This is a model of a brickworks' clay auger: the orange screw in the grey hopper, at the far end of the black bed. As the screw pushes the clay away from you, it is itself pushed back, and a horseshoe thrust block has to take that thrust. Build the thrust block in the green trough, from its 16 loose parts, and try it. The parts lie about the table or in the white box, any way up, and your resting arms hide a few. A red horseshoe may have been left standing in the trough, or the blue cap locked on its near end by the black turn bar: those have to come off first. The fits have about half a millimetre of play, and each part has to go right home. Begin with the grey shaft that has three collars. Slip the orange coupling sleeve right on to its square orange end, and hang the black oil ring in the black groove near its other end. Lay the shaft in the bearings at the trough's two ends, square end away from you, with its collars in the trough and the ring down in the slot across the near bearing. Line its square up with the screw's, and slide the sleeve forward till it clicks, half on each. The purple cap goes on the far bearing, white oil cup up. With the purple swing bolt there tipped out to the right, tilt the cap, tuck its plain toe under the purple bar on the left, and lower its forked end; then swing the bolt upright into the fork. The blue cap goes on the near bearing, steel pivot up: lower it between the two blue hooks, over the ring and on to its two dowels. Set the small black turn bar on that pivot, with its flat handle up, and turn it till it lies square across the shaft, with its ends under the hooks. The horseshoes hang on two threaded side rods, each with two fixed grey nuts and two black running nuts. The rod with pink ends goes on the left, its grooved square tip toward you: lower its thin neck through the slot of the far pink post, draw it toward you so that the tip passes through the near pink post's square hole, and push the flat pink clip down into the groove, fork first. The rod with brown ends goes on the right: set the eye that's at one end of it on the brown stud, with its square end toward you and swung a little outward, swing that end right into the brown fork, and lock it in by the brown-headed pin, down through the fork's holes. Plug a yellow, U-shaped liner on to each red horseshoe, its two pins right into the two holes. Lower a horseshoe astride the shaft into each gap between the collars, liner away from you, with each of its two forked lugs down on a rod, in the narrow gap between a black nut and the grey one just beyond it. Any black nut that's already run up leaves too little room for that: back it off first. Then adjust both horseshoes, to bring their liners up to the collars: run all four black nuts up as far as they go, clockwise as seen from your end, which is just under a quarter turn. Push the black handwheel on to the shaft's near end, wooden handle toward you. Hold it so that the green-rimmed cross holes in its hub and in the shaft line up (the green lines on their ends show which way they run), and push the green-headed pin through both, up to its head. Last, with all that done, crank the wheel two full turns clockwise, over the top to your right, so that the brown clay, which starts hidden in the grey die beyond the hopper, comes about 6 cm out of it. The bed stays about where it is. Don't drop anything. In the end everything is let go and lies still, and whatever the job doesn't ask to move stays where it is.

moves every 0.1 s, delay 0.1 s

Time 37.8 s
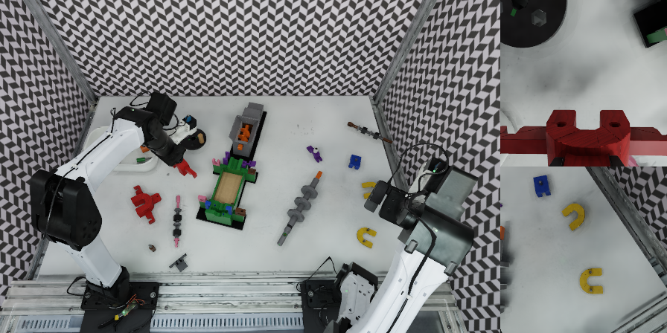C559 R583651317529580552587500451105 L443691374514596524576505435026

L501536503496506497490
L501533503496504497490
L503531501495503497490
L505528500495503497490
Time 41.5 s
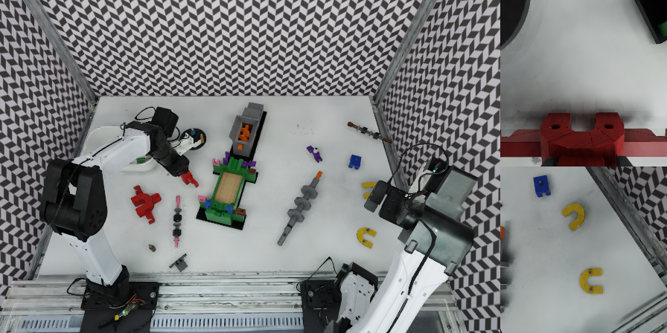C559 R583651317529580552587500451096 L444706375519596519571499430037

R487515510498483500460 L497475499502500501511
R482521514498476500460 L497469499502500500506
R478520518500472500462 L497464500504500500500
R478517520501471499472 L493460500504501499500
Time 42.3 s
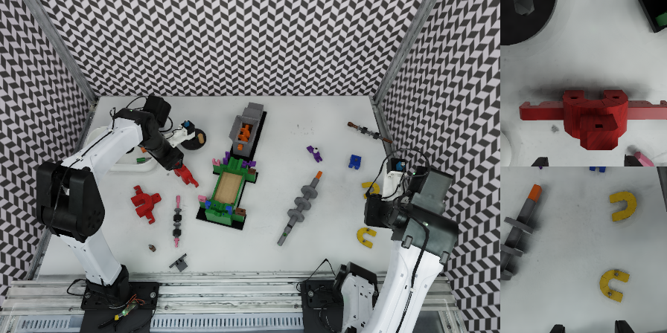C559 R572665324503584554600498497028 L436692378518596519571500430045

R478515522502470500500 L470467513504510493500
R478515521501469500500 L470476514504512492500
R478514521501469501500 L470484516504514492500
R484508516502477501500 L483492509502512493500
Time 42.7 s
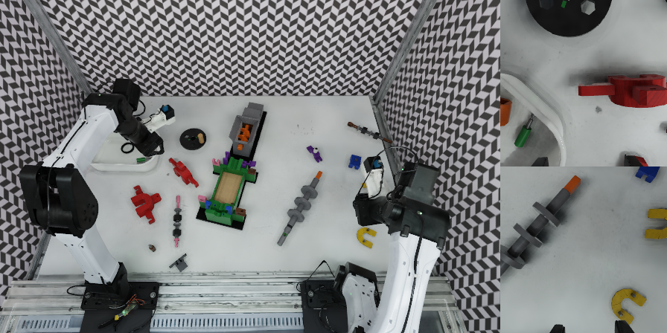C559 R567671329489585551597498525028 L423686384524595522567500426045

R483509515502478501500 L483494510503512493500
R480511515503476501500 L481493513505513492500
R482509511502480502500 L487492512505511493500
R482511512502479502500 L480496514506510493500
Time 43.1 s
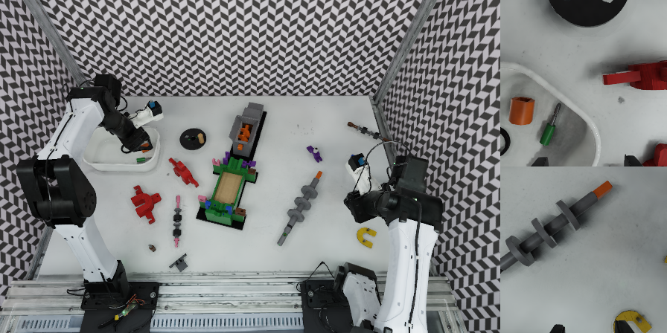C559 R563674332480586548591498542028 L416686388529593521562499421045

R480514514501476502500 L479499515506511492500
R482512511501480502500 L487497513505510492500
R481515512501479502500 L484503515505510492500
R480518514501477502500 L483507515505511492500
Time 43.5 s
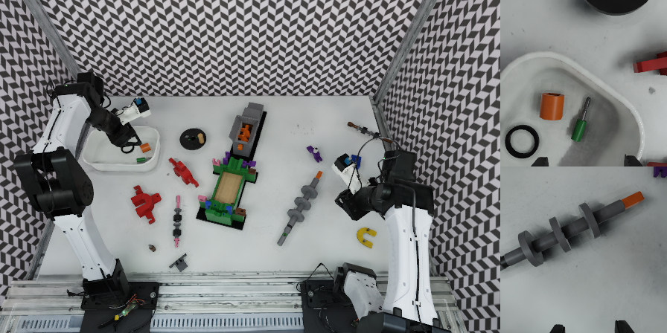C559 R559679336472587541582499557028 L407688392534592522557499418045

R481513511501481503500 L490504512505509493500
R481516511501481503500 L490508513506508493500
R482515510502482503500 L493508513507507494500
R481516510501482503500 L494508517508507494500
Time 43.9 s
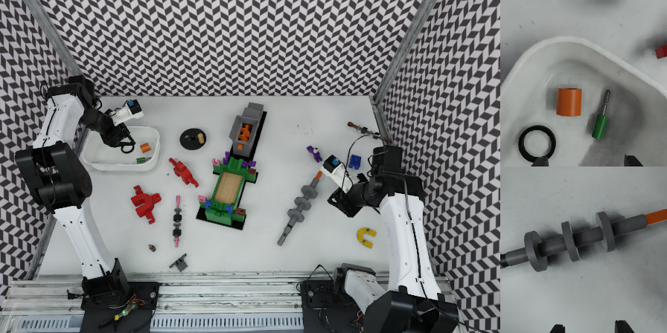C559 R554685339465587534568499573028 L402694396539590521550498414045

R485513508500486503500 L495505516507506495500
R486511506501489503500 L498502512507504496500
R487511505501491504500 L501499509506503496500
R487512503500492504500 L504499506505503496500
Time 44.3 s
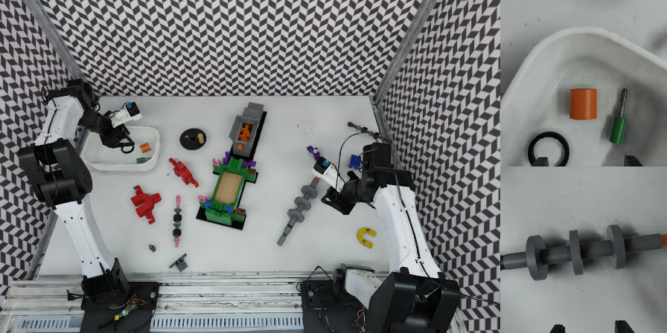C559 R551689341462587531561498579028 L400697399540589522548500412045

R489511503499493504500 L504501504504503495500
R489509502500493504500 L503503503503502495500
R490508502500494504500 L503505502502502495500
R489508501499494504500 L503506502502501496500
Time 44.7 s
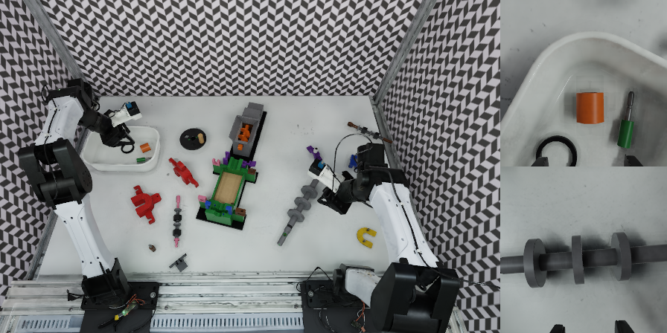C559 R550692343461587529557498582028 L399698400541588524547502412045

R489508501499494504500 L504506502501502496500
R491506500499495504500 L504504501501501496500
R492504499499496504500 L504501501502501496500
R493502498499497504500 L504498501502501496500
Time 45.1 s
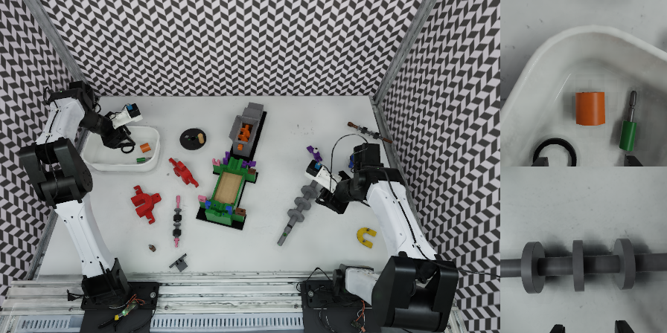C559 R549694344460587528555498584028 L399700400541588523546501411045

R493502497498497504500 L504497501502501496500
R493502496498498504500 L504496501502501496500
R493502496498498504500 L504496501502501496500
R494501496498498504500 L503497501502501496500
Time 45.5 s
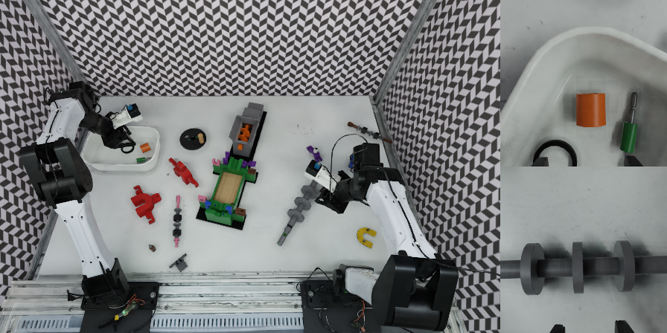C559 R548694343458587528553499584028 L400700400543587523546501411045

R496501498499499503500 L502498500501501497500
R498501498
hold
hold
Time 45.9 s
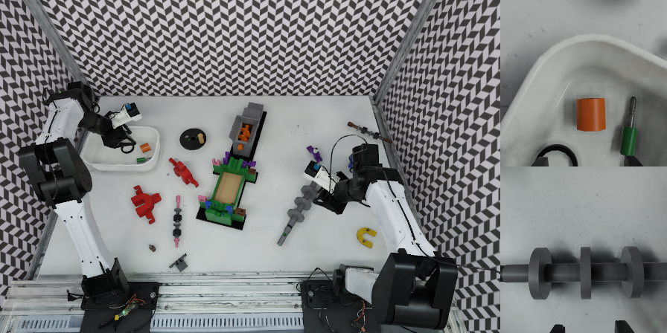C559 R547694343456586526553501585028 L400699400545586524545501411045

hold
hold
R498510502 L507513499498499500500
R494520504 L514524500
R495519505500501500500 L513523501
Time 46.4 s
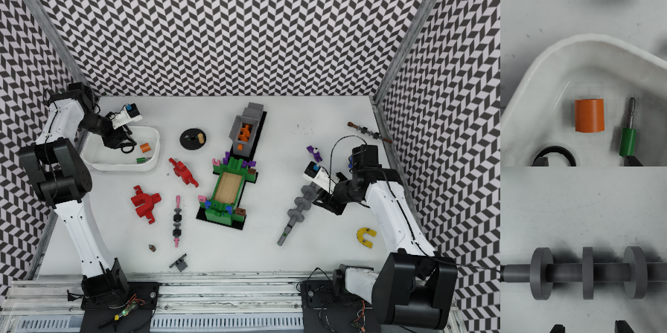C559 R546697342456586525552502585028 L401703399546586522546499411045

R494519509 L512520506500498501500
R496517513503502500500 L510516511502498502500
R495518512503502500500 L508518509501497502500
R496516511503502500500 L507519508501497502500
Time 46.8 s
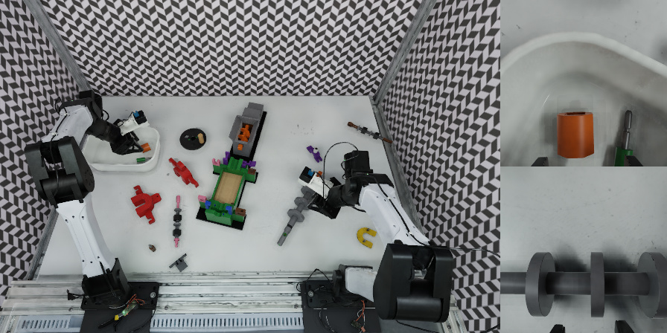C559 R544704343455586524551504586028 L405709399546586522546498411045

R496512511503502500500 L505518507500498502500
R497509511503502499500 L504516507
R498508510503502499500 L503514507
R499506508 L502511505
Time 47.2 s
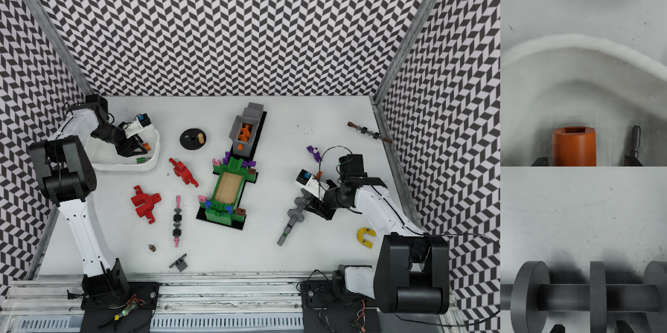C559 R542707344454585525552502586028 L406714401546586522547498412045

R500507507 L501509505501498502500
R500508507502501499500 L499509505501498503500
R499509507501500498500 L497509506501498503500
R500507506 L497506506501499503500
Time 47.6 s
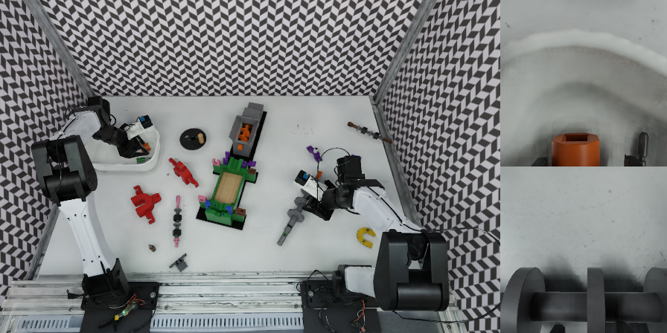C559 R542710345454585526551502586028 L406715401546585524547499412045

R500504506 L498506505
R502502505 L498505504
R502502504 L498503504
R502502503 L498502504501499503500
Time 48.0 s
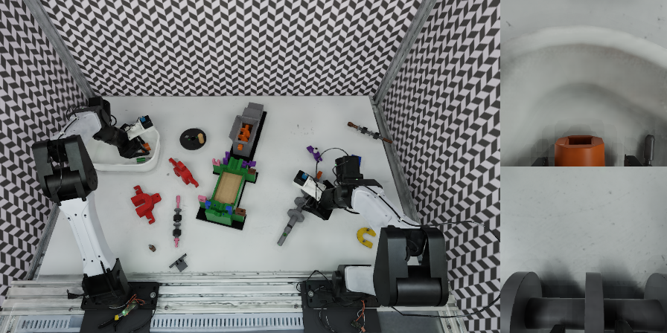C559 R542710345454585526551502586028 L406716401546585524547499412045

R502502503 L498502504
R502502502 L498502503
R502502502 L499502502
R502501501
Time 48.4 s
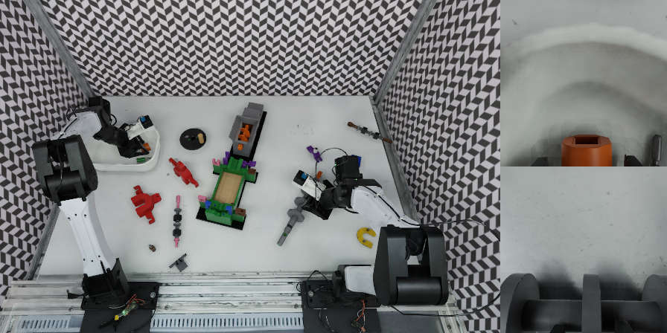C559 R542710346455585526551501586028 L406716402544586525548501412045

hold
hold
R500500500500500500472 L500501499499500500460
R500500500500500500472 L500500499499500499460
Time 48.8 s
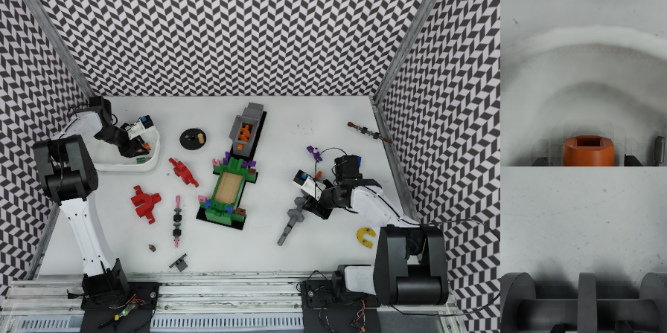C559 R542711346455586527552500586010 L406717402544587525548501412027

R500500500501500500490 L500500499500500499473
R500500500500500500491 L500500499500500499473
R500500500500500500491 L500500499499500499473
R500500500500500500491
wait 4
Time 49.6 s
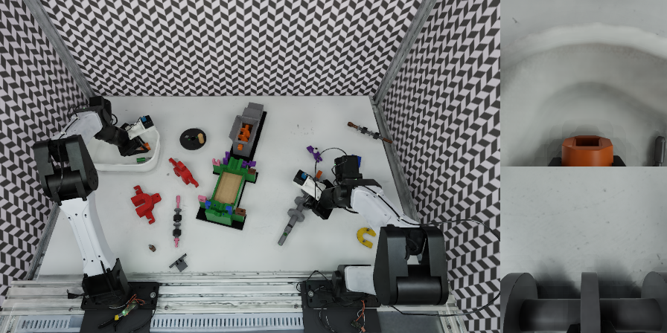C559 R542711346455586527552500586010 L406717402544587524548501412027

R500489501502500501491 L501481500501500500490
R500478502503500500491 L501462501503500500490
R500472501 L496450497507502500490
R499467503504500501491 L491441493513505500490
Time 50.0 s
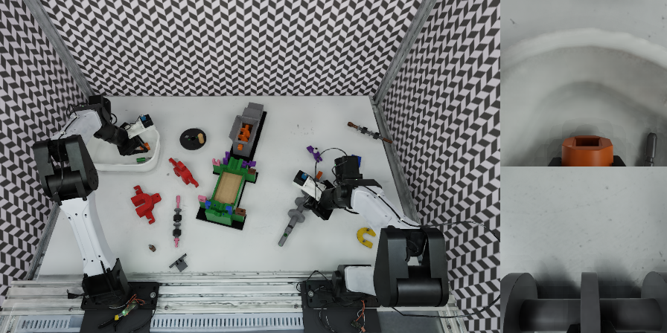C559 R542708345456586526552500585010 L406713402544587523547499412027

R498472506504500501491 L493448493512505500490
R497474505504497499491 L494442494519507500490
R497473503504494497491 L498442494523510500490
R497475504505494497491 L501453495520509500490
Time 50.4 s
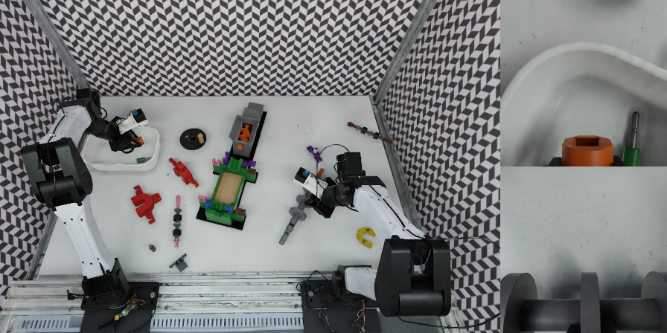C559 R542704345457587526550499586010 L404701398546584529542508410027

R494471504507492497491 L502449499524510501490
R490470502507489497491 L502447500528511501490
R487467502508487496491 L504445496530513501490
R487465503509486496491 L505441495533514501490
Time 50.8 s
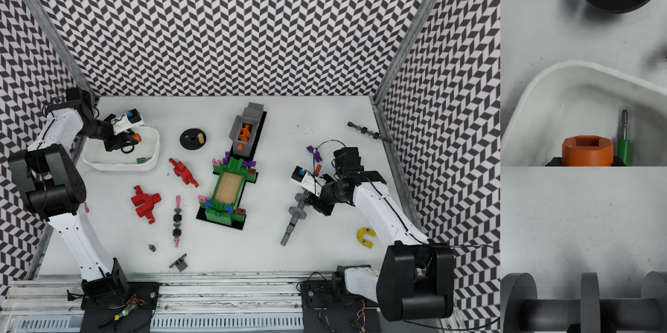C559 R540699345458587525543495590010 L405694396550578537535521409027

R488467502509486496491 L508441497534514501490
R488469500508485496491 L510444496534515501490
R488473500507485495491 L512447496534515501490
R487475500507485495491 L512450495534515501490
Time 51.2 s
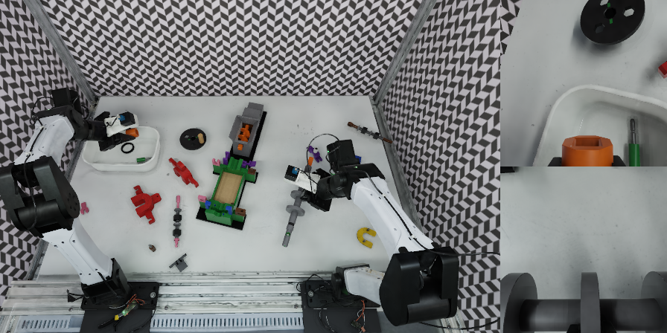C559 R535692344459588523528488595010 L408682393557565550523546414027

R488478501506486495491 L514451494534514501490
R488482501505486495491 L515451495534514501490
R488482502505486495491 L519452494534515501490
R488482502506485495491 L522453494535516501490
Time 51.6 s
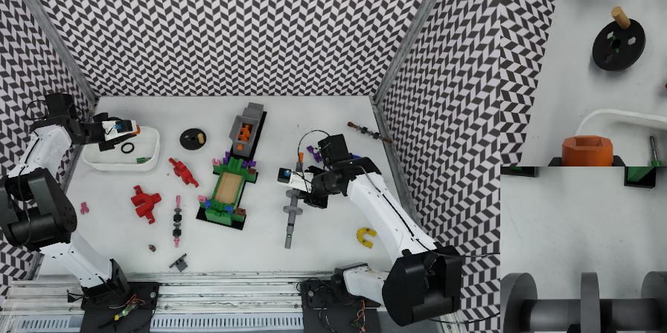C559 R532690344461590521516484597010 L412675391563554556515563423027

R488481502507485496491 L524455492535516501490
R488480502507486496491 L524455492535515501490
R488480502507486496491 L526456491535515501490
R487480502507486496491 L527456491535515501490
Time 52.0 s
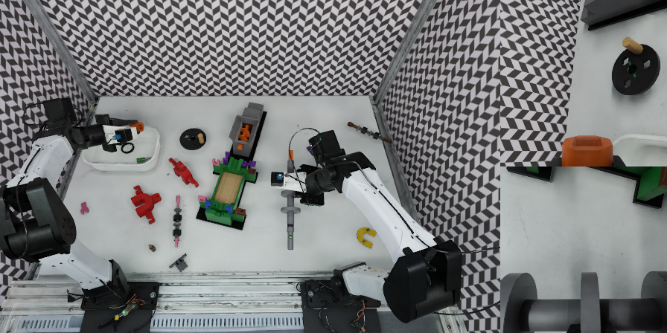C559 R527686343462591519500479598010 L418668389572537559507581441027

R488480502507485496491 L528457490535514501490
R488481502507485495491 L529458489535514501490
R488481502507485495491 L530459488536514501490
R488481501507486495491 L531459487536514500490
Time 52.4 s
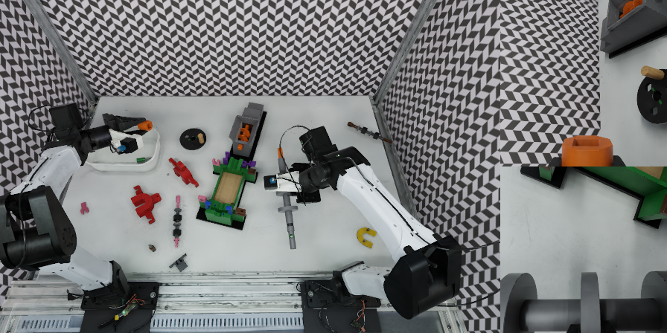C559 R523683342464592518484475596010 L427664387580522556501592462027

R488480501507486496491 L531465489534513500490
R488480502507486496491 L532470490532513499490
R488480502507486496491 L534470488533512500490
R488480502507485495491 L535472487533512499490
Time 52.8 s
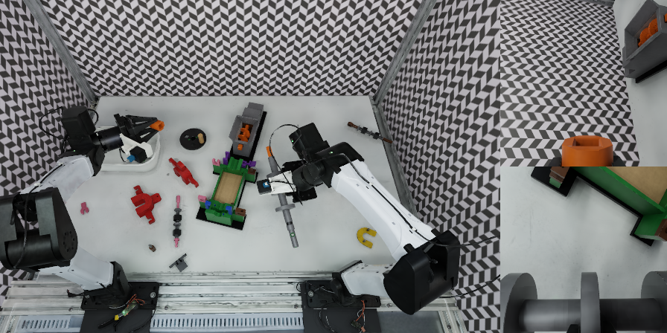C559 R520681342466592518472472592010 L436661384586509549499598483027

R489480501507485495491 L537475487533511499490
R489480501507485495491 L537476487532510499490
R489480500507486496491 L538475486533509498490
R489480500507486496491 L539475485533508498490
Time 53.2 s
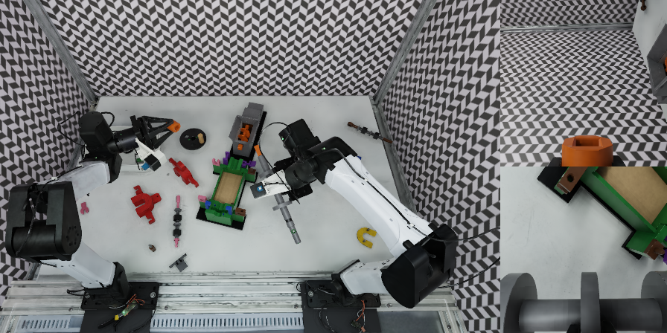C559 R515677342468593518457469585010 L451658381593496536500599511027

R490479500507486496491 L540478484532507497490
R490479501507487496491 L541480483531506497490
R493482501505489496491 L530481486526504497490
R494484501505490497491 L527483488524502497490
